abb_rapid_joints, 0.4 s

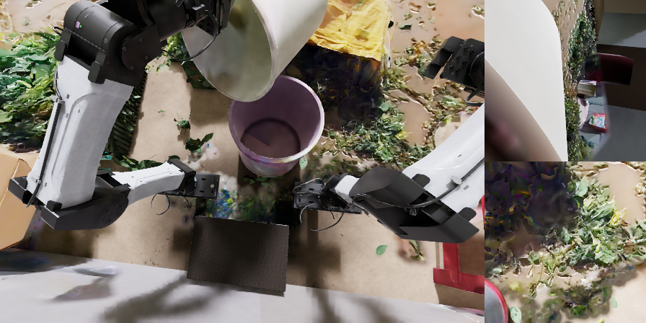R joints -37 76 98 -84 -6 -12, 232 -379 510, 44 -20 -88, -39 -92 1, 95. L joints -28 67 91 -42 5 -89, 302 56 644, 80 -52 -31, 26 -17 95, 5. Camera -73 -7 916, 23 8 -97, 10 -99 -6
T_ROB_R: MoveAbsJ [-36.5,75.8,97.7,-83.9,-6.0,-12.2], vmax, fine, tool0;
T_ROB_R: g_MoveTo 94.6;
T_ROB_L: MoveAbsJ [-27.5,66.9,90.9,-41.8,5.3,-88.7], vmax, fine, tool0;
T_ROB_L: g_MoveTo 5.4;

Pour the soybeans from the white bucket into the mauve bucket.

T_ROB_L: MoveAbsJ [-50.6,63.8,75.6,-9.8,-7.8,-91.1], vmax, fine, tool0;
T_ROB_L: g_MoveTo 0.0;
